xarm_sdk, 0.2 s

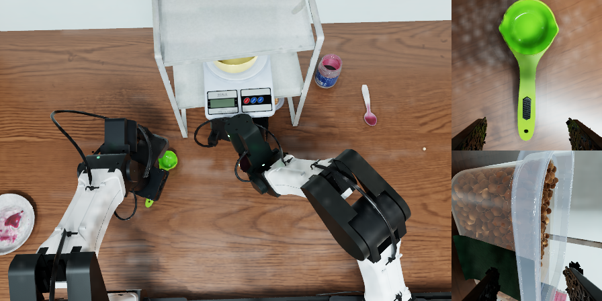R 464 -2 71, 90 -3 -42, 42 -2 91, 40. L 289 234 71, 23 -10 -97, -39 -92 0, 53. Camera 33 40 911, 36 3 -93, -1 -100 -3
right.set_servo_cartesian([463.6, -2.0, 71.4, 115.1, -0.2, 88.0])
right.set_gripper_position(382)
left.set_servo_cartesian([289.0, 234.3, 71.3, -179.9, -14.7, -23.1])
left.set_gripper_position(502)

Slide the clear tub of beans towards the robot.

right.set_gripper_position(326)
left.set_servo_cartesian([289.2, 234.3, 71.2, -179.9, -14.7, -23.1])
left.set_gripper_position(498)
